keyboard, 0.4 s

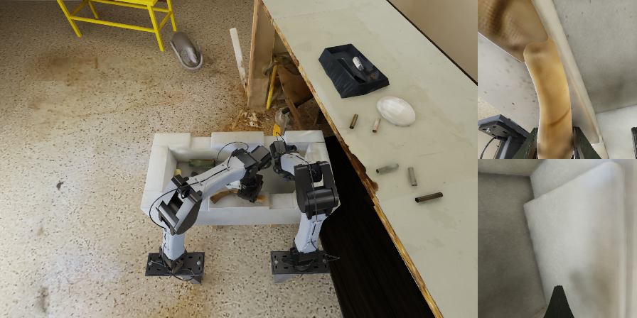R 276 962 503, 64 74 20, 77 -62 -14, 0. L 60 894 372, 21 97 -11, 39 2 92, 35. Camera 1181, 0 86 52, 100 0 0

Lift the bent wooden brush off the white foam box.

R> d21 f4 e1 l4 L> r21 w2 l1 x23
